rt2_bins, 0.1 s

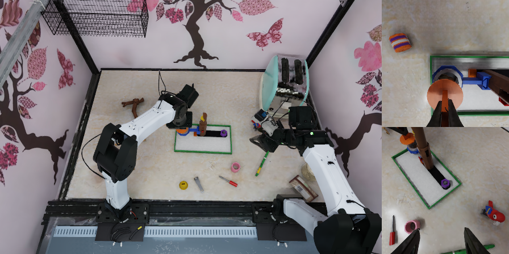R 258 -213 178, 43 51 -75, 76 -65 0, 56. L 348 81 103, 27 -4 -96, -4 -100 3, 7. Camera -120 42 918, 49 0 -87, 0 -100 0

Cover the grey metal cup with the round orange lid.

0 128 128 128 128 128 128 99 129 127 126 128 128 128 255
